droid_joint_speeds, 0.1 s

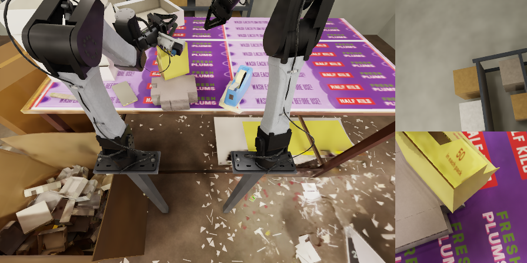R joints 14 114 125 -80 -32 -58, 401 -42 279, 18 58 -79, 97 -23 5, 31. L joints -6 96 43 62 39 99, 431 79 273, 70 -70 13, 28 10 -95, 30. Camera -244 -1 557, 57 -1 -82, 0 -100 1

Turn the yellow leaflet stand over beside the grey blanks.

[0.01, 0.10, 0.09, 0.00, 0.01, 0.04, 0.67, 0.02, 0.13, 0.03, 0.30, 0.09, 0.05, 0.68]
